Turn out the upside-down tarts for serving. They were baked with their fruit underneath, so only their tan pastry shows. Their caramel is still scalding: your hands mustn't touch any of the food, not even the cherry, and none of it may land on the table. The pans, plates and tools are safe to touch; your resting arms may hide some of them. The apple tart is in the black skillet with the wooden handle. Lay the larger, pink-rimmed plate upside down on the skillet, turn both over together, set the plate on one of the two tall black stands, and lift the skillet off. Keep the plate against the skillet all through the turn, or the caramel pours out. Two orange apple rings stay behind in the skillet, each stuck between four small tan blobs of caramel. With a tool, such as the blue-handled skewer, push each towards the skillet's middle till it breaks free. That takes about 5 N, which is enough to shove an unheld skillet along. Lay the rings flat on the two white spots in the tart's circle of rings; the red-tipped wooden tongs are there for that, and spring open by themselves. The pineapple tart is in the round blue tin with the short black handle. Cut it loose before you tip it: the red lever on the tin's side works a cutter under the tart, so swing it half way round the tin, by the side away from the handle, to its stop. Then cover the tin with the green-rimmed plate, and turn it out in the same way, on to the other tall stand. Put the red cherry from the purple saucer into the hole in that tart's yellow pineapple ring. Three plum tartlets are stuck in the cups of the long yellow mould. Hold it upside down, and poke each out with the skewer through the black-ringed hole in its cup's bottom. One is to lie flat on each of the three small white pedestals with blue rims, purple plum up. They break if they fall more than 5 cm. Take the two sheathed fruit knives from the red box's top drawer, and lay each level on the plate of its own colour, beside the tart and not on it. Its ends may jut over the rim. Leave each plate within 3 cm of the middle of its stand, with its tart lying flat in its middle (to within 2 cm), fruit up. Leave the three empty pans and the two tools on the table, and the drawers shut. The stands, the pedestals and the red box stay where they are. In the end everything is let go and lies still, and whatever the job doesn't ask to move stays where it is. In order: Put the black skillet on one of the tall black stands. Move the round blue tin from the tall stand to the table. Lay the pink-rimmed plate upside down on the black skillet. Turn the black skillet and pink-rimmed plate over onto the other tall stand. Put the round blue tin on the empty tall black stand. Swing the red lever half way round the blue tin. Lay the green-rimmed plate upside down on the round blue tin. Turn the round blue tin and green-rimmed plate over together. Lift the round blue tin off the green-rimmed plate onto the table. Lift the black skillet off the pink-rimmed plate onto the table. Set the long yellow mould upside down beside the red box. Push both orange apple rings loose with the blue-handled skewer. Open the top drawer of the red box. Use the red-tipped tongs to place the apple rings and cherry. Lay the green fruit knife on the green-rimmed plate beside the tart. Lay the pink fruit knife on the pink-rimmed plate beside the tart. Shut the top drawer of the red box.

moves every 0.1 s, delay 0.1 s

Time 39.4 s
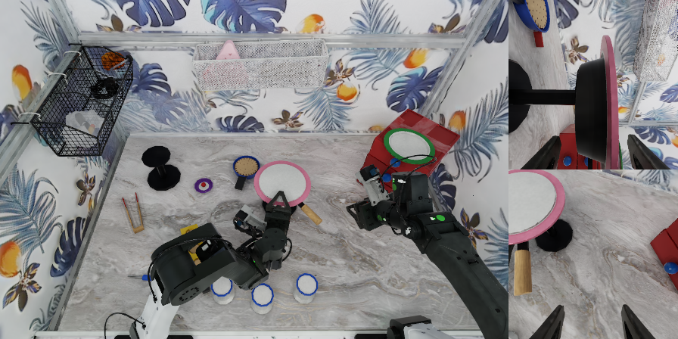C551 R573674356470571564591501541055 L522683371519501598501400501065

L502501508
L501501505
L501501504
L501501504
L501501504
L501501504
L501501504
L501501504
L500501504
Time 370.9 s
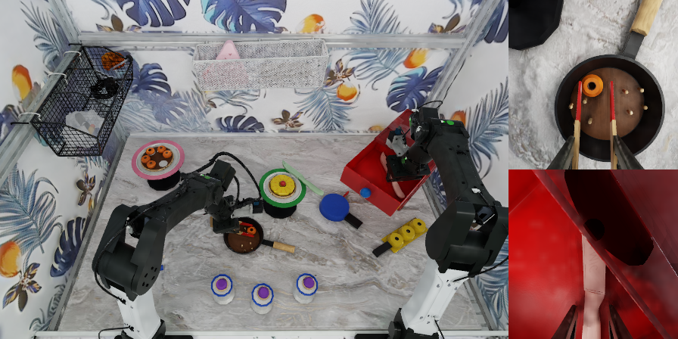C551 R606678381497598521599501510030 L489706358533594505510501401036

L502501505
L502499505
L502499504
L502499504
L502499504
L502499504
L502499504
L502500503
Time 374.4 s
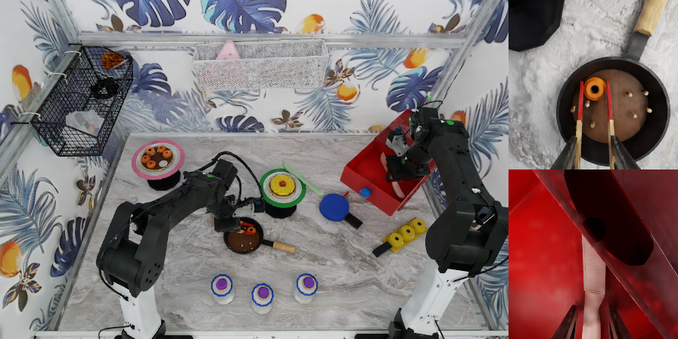C551 R606678381497598521599501510030 L490706358533594505509502400032

L484449502510491495500
L472450508507484496500
L460457513502477497500
L456459518501473498500
L456460518501472498500
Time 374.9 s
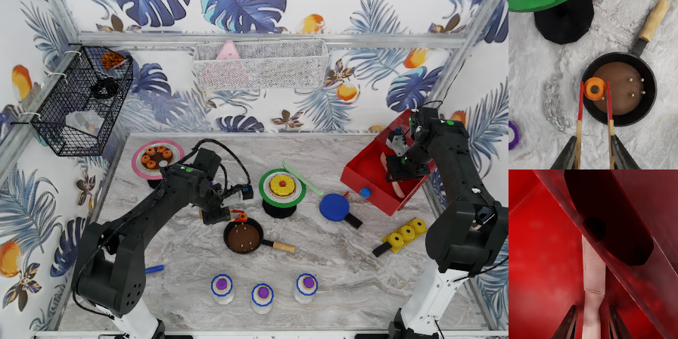C551 R606678381497598521599501510030 L482690361535592517524508403032

L456460516501472499500
L456464515501473499500
L457466514501474499500
L467473510502479500500
L467474510502479500500
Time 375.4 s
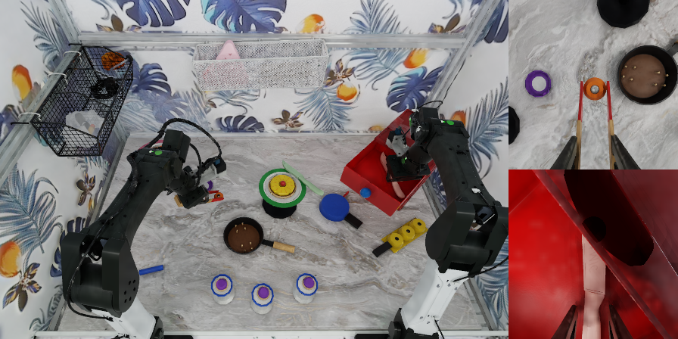C551 R606678381497598521599501510030 L464678368529592526557505418032

L465475511501478500500
L469477511502481500500
L466479513502479501500
L464484513500478501500
L469488512500481501500
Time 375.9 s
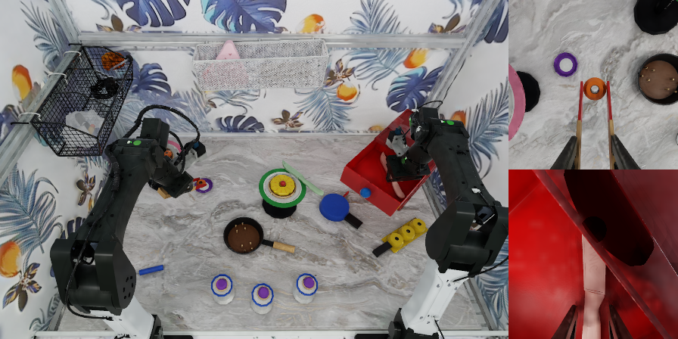C551 R606678381497598521599501510030 L455671372524592532573505431032

L465488514500479501500
L463488514499478500500
L468489513500481501500
L464489514500479501500
L462490513500477501500
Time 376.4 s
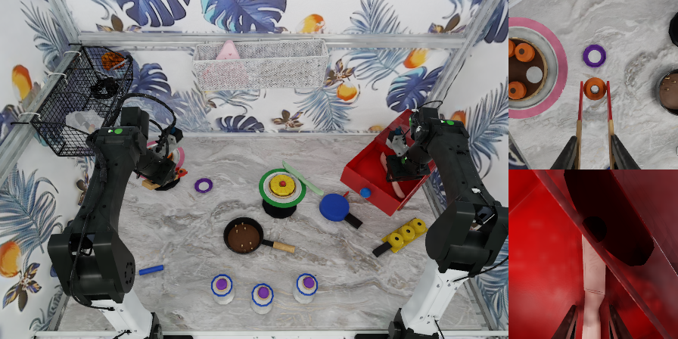C551 R606678381497598521599501510030 L442667377517592535588502452032

L468491512501481501500
L467494515501481501500
L472497516500482501500
L471497519500482501500
L476498514501485502500
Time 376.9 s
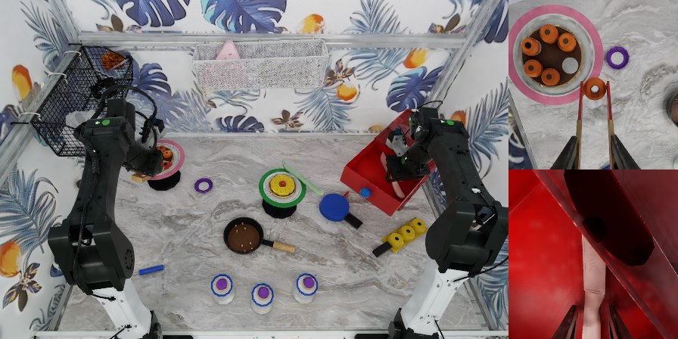C551 R606678381497598521599501510030 L433665382511593536595501470032

L484499513501490502500
L491499513502494502500
L493499516502495502500
L494501515502496502500
L495500514503497503500
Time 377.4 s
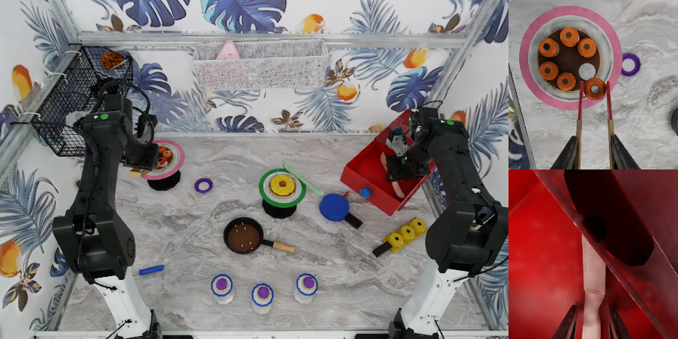C551 R606678381497598521599501510030 L430667387508593536598500479032

L495499513503497503500
L495498514503497503500
L495497515504497503500
L496498512503498503500
L496497508503498503500
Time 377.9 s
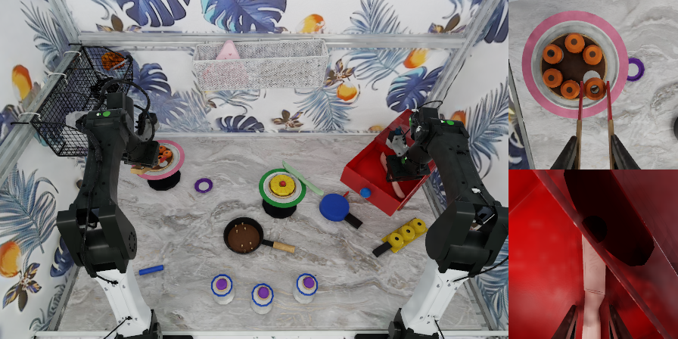C551 R606678381497598521599501510030 L429668390507593535598500481032

L497496508503498503500
L497495506503498503500
L497495506503498503500
L497496506503499502500
L497496506503499502500
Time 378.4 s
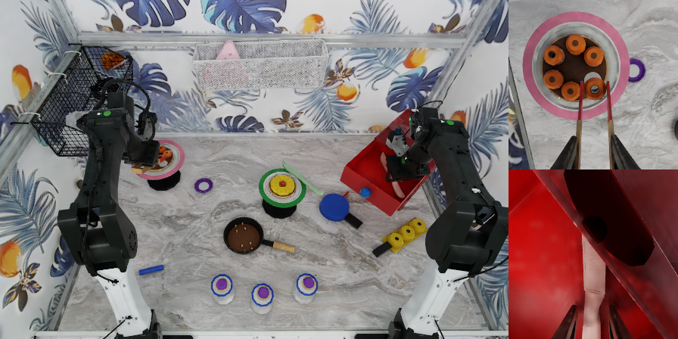C551 R606678381497598521599501510030 L429668391507593536598500481032

L497496506503499502500
L497497506503499502500
L497496506503499502500
L497497505503499502500
L497496506503499502500
L497497505503499502500
L497497505503499502500
L497497505503499502500
L497497505503499502500
L497497505503499502500
L498497505502499502500
L498498503
L499498502
L500498502
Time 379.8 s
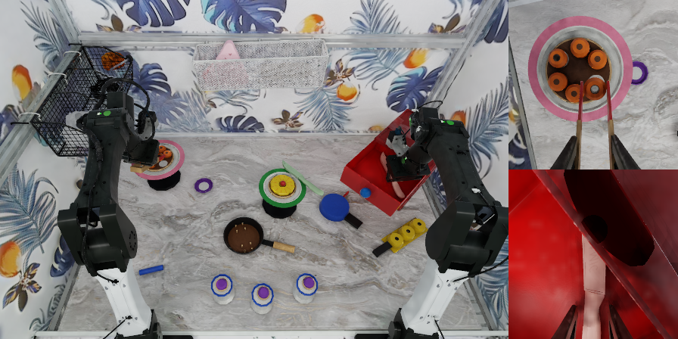C551 R606678381497598521599501510030 L428668391505593537598502482032

L500498502
L501498502
L501498502
L501499502
L500499501
hold
L501504503
L501508504499500500500
L502512504497500500500
L502512502497500500500
L501512502497500500500
L501509501497500500500
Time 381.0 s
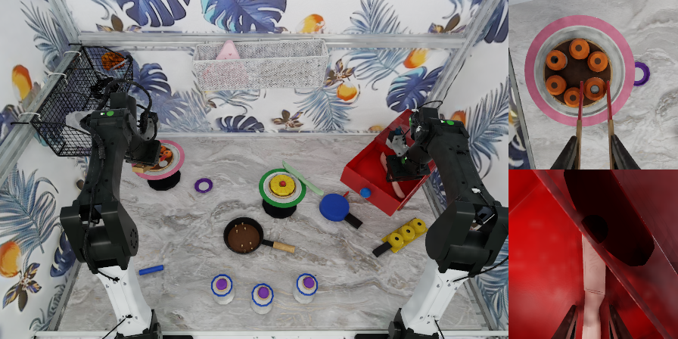C551 R606678381497598521599501510030 L428670393505593536598502482032

L501510501
L501512501497500499500
L501511500497500499500
L501509500
L501508500
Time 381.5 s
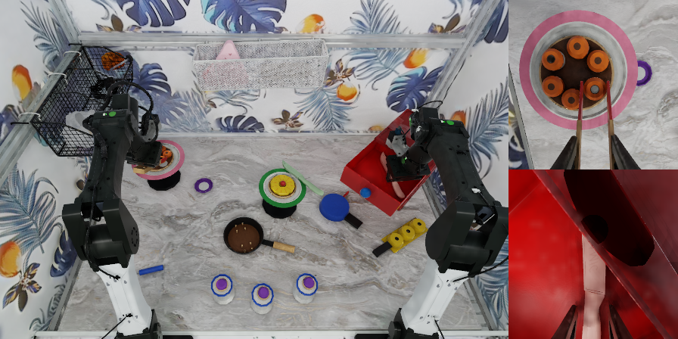C551 R606678381497598521599501510030 L428672393505594534598501482032

L501506499
L501505499
L501504499
L501505499
L501504499
L501504499
L501505499
L501505499
L501505499
L501505499
L501505499
L501504499
L501504499
L501504499
L501503499
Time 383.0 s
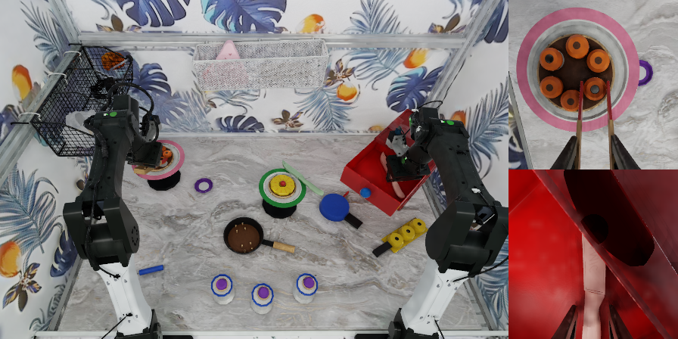C551 R606678381497598521599501510030 L428673393505594533598501482032

L501502498
L501502499
L501502499
L501502498
L501502498
L501502499
L501502498
L501502498
L501502498499500500504
L501502498
L501502498
L501502498
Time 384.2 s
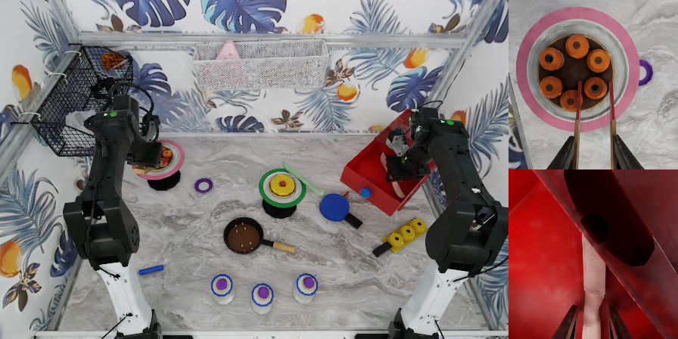C551 R606678381497598521599501510030 L428673393505594533598501482036

L501502498
L501502499
L500493498502500500500
L500485497504500500500
L499477488505500501500
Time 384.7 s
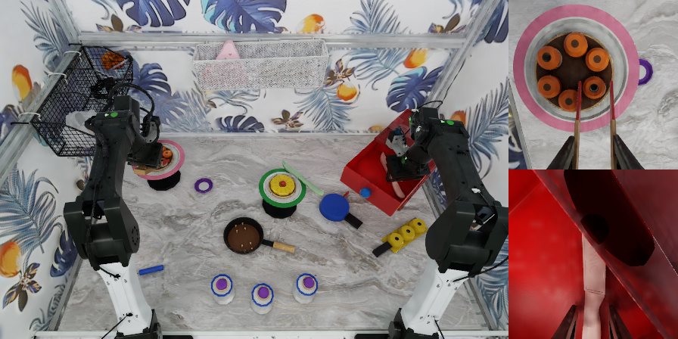C551 R606678381497598521599501510030 L428674393505595532598501482036

L497469479506499501500
L511463481510503499500
L526460489513508496500
L537471504514512494500
L544483516513515493500
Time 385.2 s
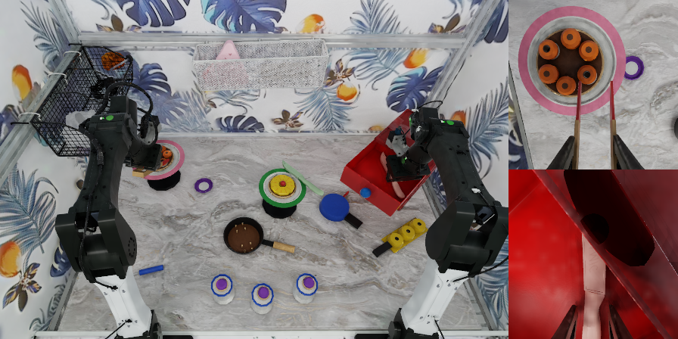C551 R606678381497598521599501510030 L432668388507592538598501480036

L542492521512516493500
L540495523512516493500
L539500526512516493500
L539504526511516493500
L540509527511516493500
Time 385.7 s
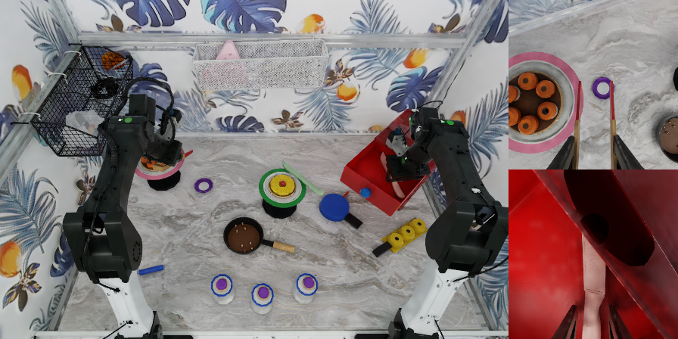C551 R606678381497598521599501510030 L448667395521586546593497463036

L540511527511516493500
L540510527512516493500
L540510528513517493500
L540511528513517493500
L539512528513517493500
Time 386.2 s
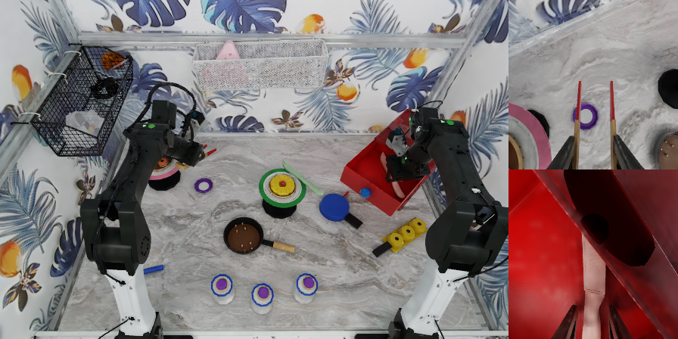C551 R606678381497598521599501510030 L462675403536580548584494447036

L539515527512516493500
L538516525512516493500
L538516524512516493500
L537517524512516493500
L536517524513516492500
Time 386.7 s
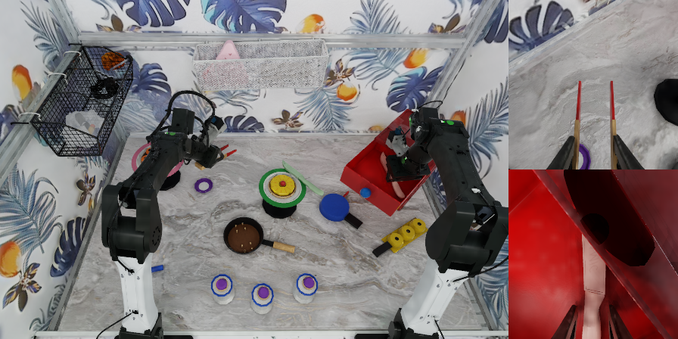C551 R606678381497598521599501510030 L476685412549573547574494433036

L536517523513516492500
L535516523513516493500
L535516523513515493500
L535513524514515493500
L532513523514514493500
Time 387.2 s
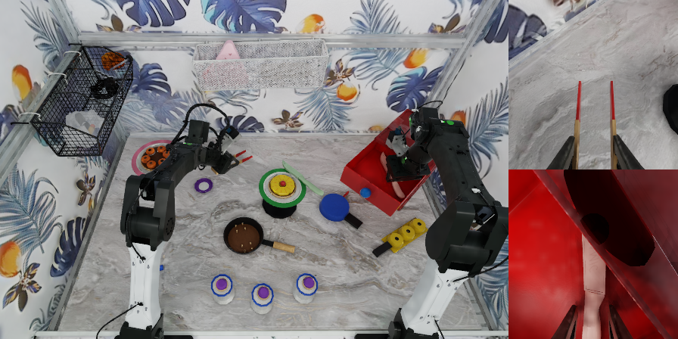C551 R606678381497598521599501510030 L488700418561567543562494422036

L528511521513513493500
L523508518512511494500
L517505514511509495500
L513502511510507496500
L511499510509506496500
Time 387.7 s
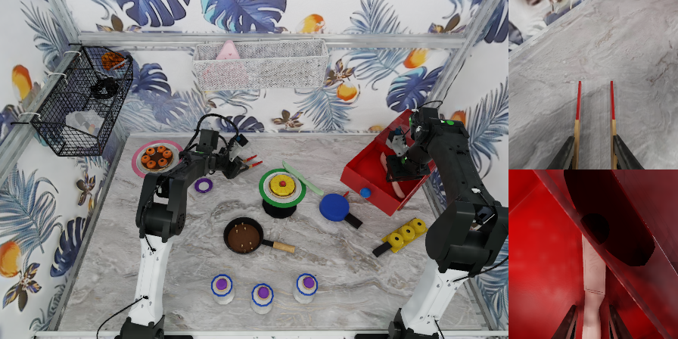C551 R606678381497598521599501510030 L496711423568561541554496416036

L509496508508505497500
L507497507507505497500
L506497506506504497500
L505499505505504497500
L505499504505504498500
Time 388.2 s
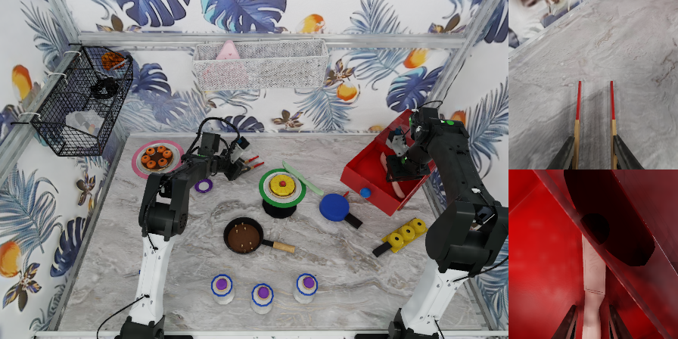C551 R606678381497598521599501510030 L497714424570559542552498415036

L504501503504504498500
L504502503504504498500
L504502503504503498500
L504500503504503498500
L504497502504503498500
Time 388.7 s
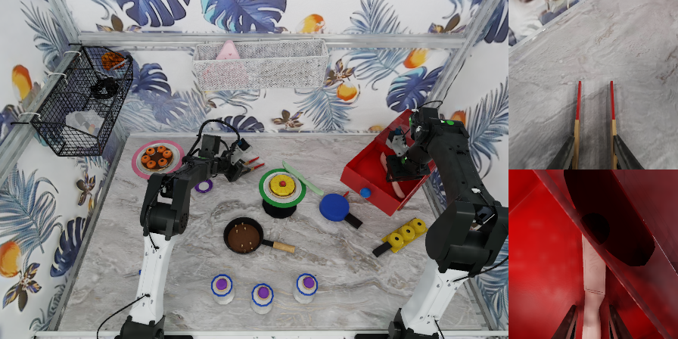C551 R606678381497598521599501510030 L497716425570558542552499415036

L503497501503503498500
L503498501502503498500
L503498500502503499500
L503498500502503499500
L503498500502503499500
L503498500502503499500
L503498500502503499500
L503498500502503499500
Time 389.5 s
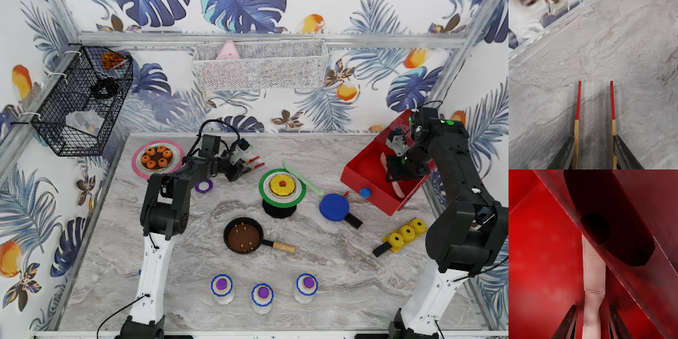C551 R606678381497598521599501510030 L497716425570557542551500414036

L503498501502502499500
L502498501
L502497502
L501496502
L501497502
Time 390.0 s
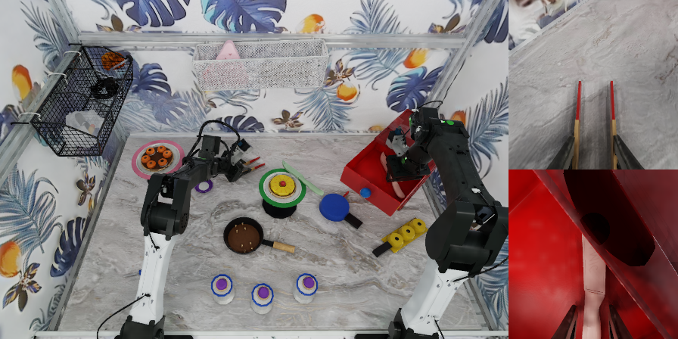C551 R606678381497598521599501510030 L498716425571557541550500414036

L501497502
L501497502
L501497502
L501497502
L501497502
L501497502
L501497502
L501497501
L500498501
hold
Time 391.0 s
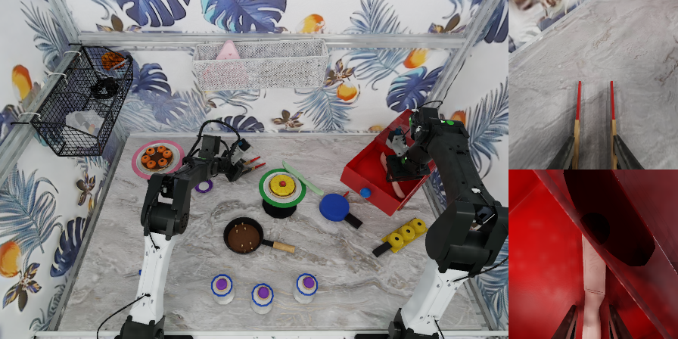C551 R606678381497598521599501510030 L498716425572556542550501413036

hold
R500500500500500500470 L500499500500500500521
R500500500500500500470 L500499500500500500521
R500500501500500500486 L500499500500500500511
R500500501501500500486
R500500501501500500486
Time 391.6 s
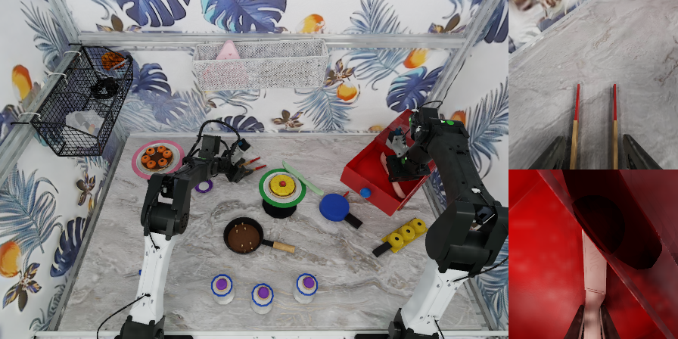C551 R606678381497598521599501510015 L498715425572556542550501413057

hold
R500494501502500500490
R499489501504500499490
R495486498504498499490
R490484495505497499490
R486482493505495500490
R484480492505494500490
R484480494506494500490
R485482494506494500490
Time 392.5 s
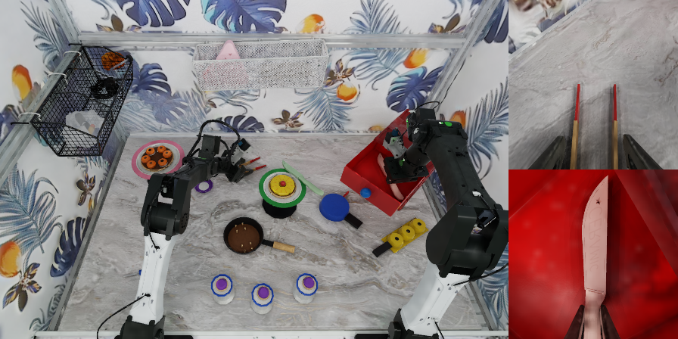C551 R603676378497598521599500513015 L498715425572556542550501413057

R486483495506494500490
R490484499506495500490
R491484500506496500490
R491484500506496500490
R489484498506495500490
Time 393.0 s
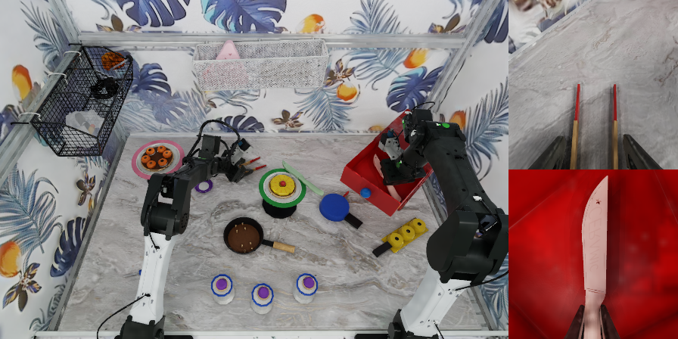C551 R600675376496598521599500517015 L498715425572556542550501413057

R489483498506495500490
R492483499506496500490
R494485501505497500490
R496487501505497500490
R496487501505497500490
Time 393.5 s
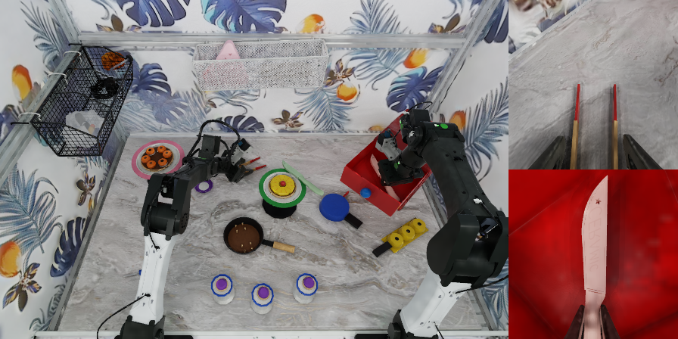C551 R598674375496598522598500520015 L498715425572556542550501413057

R496487502505498500490
R496487502505498500490
R496487502505498500490
R496487502505498500490
R497487502505498500490
R497487502505498500490
R497487502505498500490
R497488502505499501490
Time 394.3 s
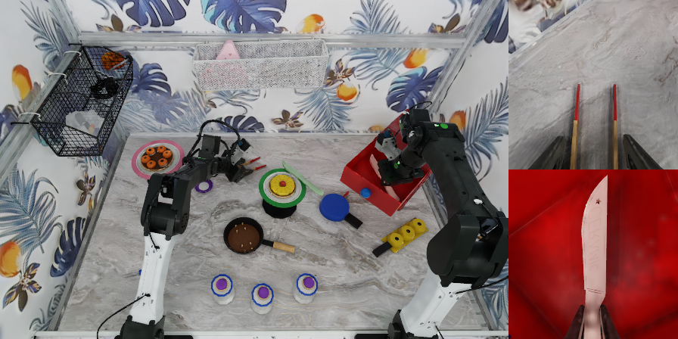C551 R597674375496597522598499521015 L498715425572556542550501413057

R497489502504499501490
R497489502504499501490
R497490502504499501490
R497490502504499501490
R497490503504499501490
R497490503504499501490
R497490502504499501490
R497490503504499501490
R497490503504499501490
R497490503504499501490
R497490503504499501490
R497490503504499501490
R498490502504499500490
R498490503504499500490
R499493503503499500490
R499495503
R499496503
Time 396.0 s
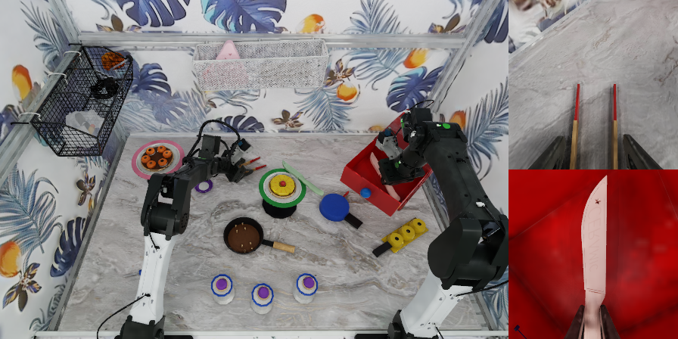C551 R597672375496597524598499521015 L498715425572556542550501413057

R499496503
R499489503505499500490
R499482503507499500490
R500475503509499500490
R500472504510500500490
R500469504511500500490
R500467503511500499490
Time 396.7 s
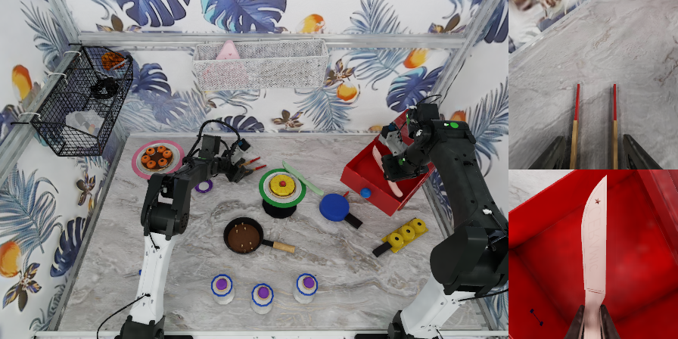C551 R597665375496595532598497522015 L498715425572556542550501413057

R498462502515498499490
R495457500518495498490
R495467501514496498490
R491475502515492497490
R488483503516488495490
